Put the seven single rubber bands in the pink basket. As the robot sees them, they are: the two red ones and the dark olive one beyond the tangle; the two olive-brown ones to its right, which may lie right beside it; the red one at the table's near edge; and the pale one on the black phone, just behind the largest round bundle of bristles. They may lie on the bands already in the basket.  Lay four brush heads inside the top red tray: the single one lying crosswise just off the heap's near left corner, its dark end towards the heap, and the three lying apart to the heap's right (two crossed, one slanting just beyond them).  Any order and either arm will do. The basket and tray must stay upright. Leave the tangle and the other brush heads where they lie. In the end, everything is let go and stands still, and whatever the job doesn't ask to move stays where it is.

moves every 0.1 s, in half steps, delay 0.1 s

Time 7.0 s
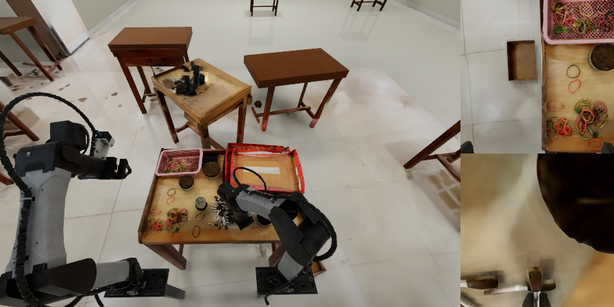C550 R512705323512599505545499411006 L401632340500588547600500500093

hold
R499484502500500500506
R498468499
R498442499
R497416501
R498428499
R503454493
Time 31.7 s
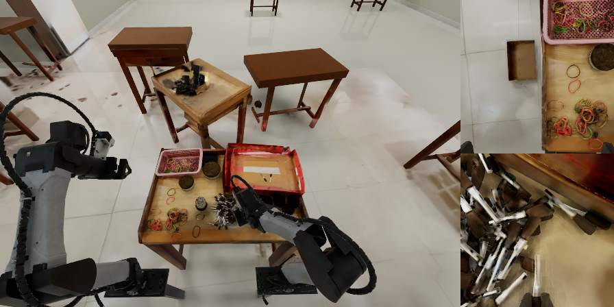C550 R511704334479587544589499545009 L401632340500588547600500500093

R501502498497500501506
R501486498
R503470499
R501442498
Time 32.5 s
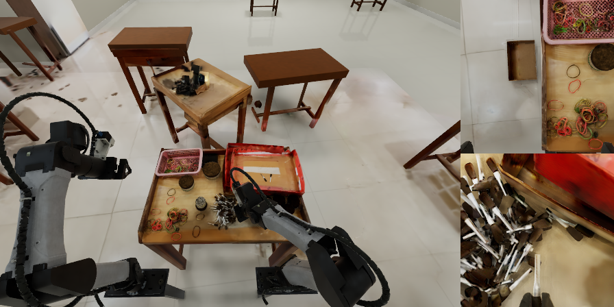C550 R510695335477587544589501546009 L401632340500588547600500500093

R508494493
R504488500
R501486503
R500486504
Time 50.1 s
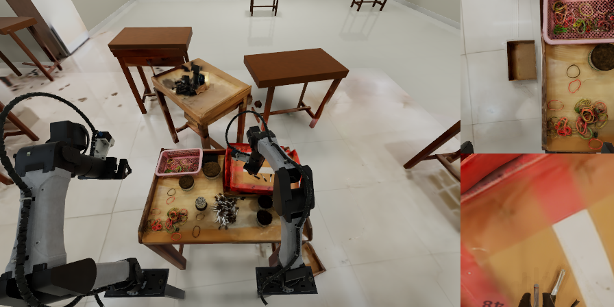C550 R523684373489599509550497586016 L401632340500588547600500500093

R499540493490502502500
R499540493490502502500
R499534493491502500500
R499520497
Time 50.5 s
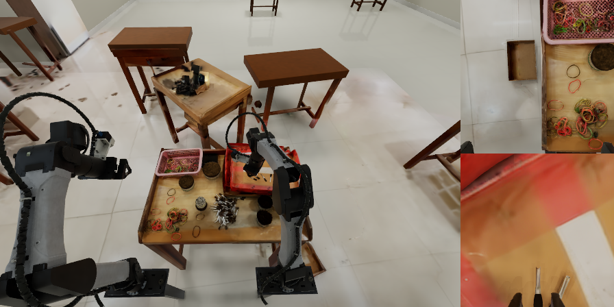C550 R523687373489599507551500586022 L401632340500588547600500500093

R498504499
hold
hold
hold
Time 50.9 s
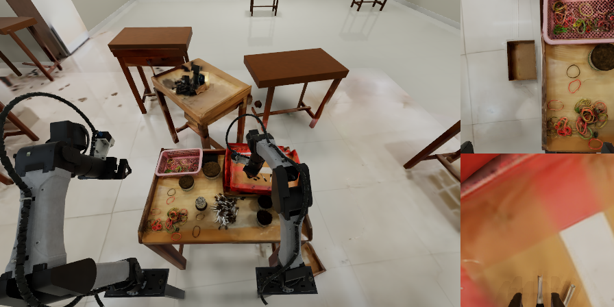C550 R523689373489599505552501586022 L401632340500588547600500500093

R502484496503508504500
R505470494506518505500
R511448486510532507500
R519422483517540510500
R524402478522546510500
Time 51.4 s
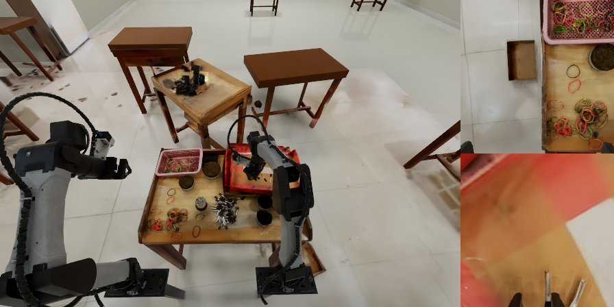C550 R524689370489599505559503581022 L401632340500588547600500500093

R530400474523548511500
R533410467522548510500
R537422460519548511500
R539430456519550511500
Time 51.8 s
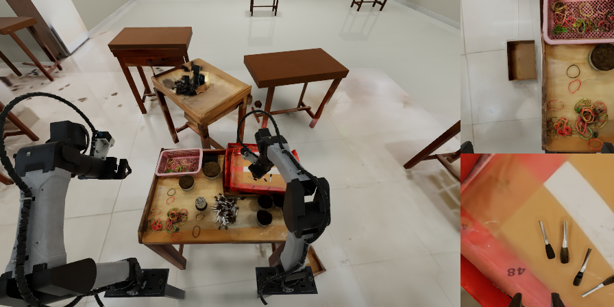C550 R529676364487598516576500565022 L401632340500588547600500500093

R541430456519550511500
R535438464518542509500
R528448474516534508500
R522462482513526504500
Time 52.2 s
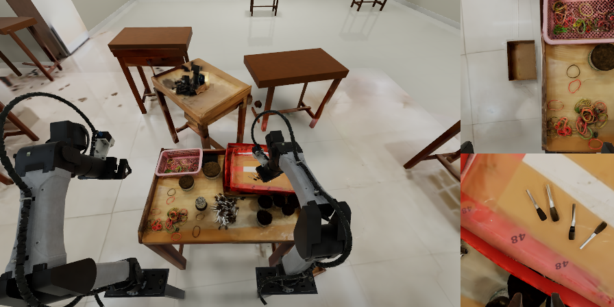C550 R534668356486596526589500546022 L401632340500588547600500500093

R519472485510520503500
R515476492508514502500
R516476494509512500500
R515476492509510500500
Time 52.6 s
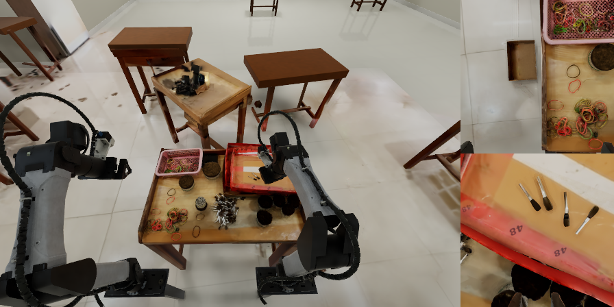C550 R536666354487595528593502537022 L401632340500588547600500500093

R517476488509508500500
R515474487510508498500
R515474487510508498500
R511478490509506500500
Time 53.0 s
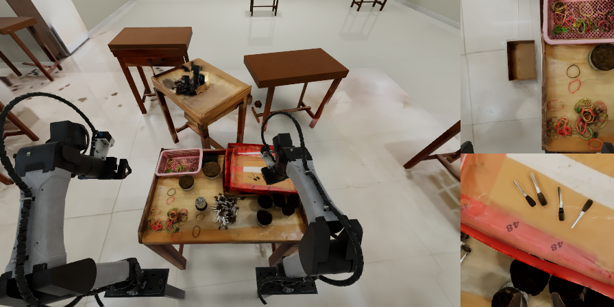C550 R538665352487594530594502534022 L401632340500588547600500500093

R510480494507504499500
R508482497505502498500
R504484500505502498500
R504484500505502498500
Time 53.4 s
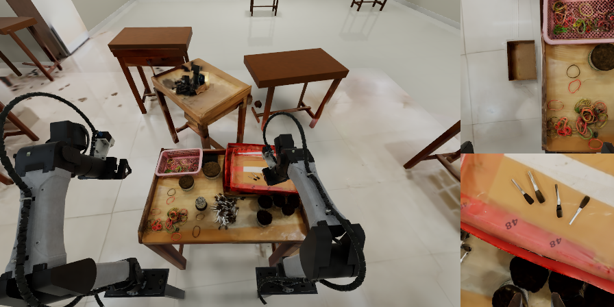C550 R539664351487594531595502532022 L401632340500588547600500500093

R504484500508502497500
R504484500508500497500
R504486500505500498500
R504494502
R503500504
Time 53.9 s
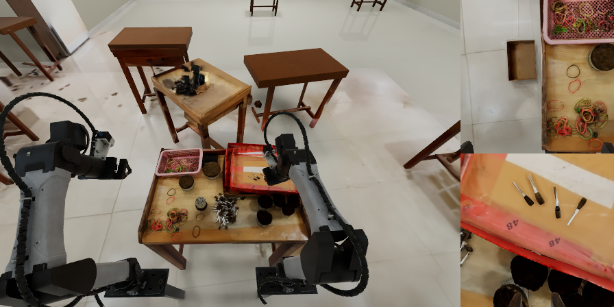C550 R539662351487593534595501532022 L401632340500588547600500500093

R503502504
R503502504
hold
hold
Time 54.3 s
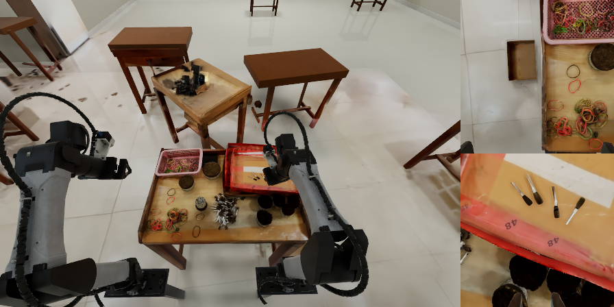C550 R539662351488593534595501531022 L401632340500588547600500500093

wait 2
L516514503497508501460
L530526508494516504460
L541552511489524504460
L543568512488530506465
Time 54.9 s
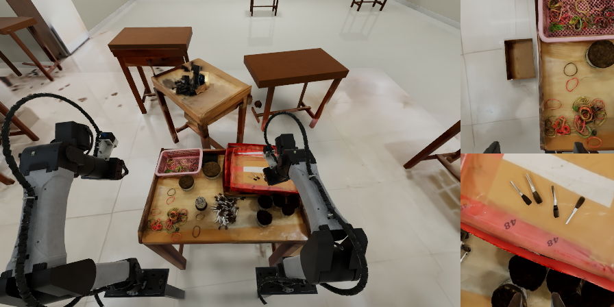C550 R539662351488594533595501531022 L404634340502589545600500496049

L531560510492524507474
L527560513496524509491
L528562516498526508500
L529566514497526507500
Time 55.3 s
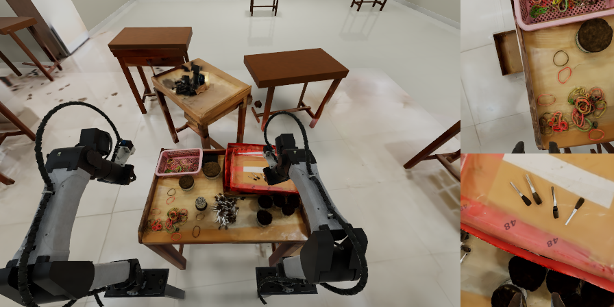C550 R539662351488593533595501531022 L410645341506593537599500483019

L529566514498528508500
L530568517498528508500
L530568517498526508500
L529572518497528507500
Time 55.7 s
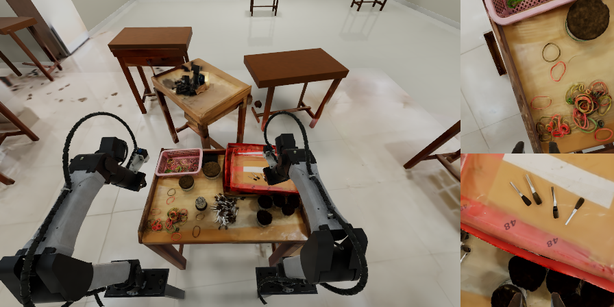C550 R539662351488593533595501532022 L415657342509594532595501470019

L528578520495528506500
L525578517495528506500
L528582516495528506500
L529580514495530506500
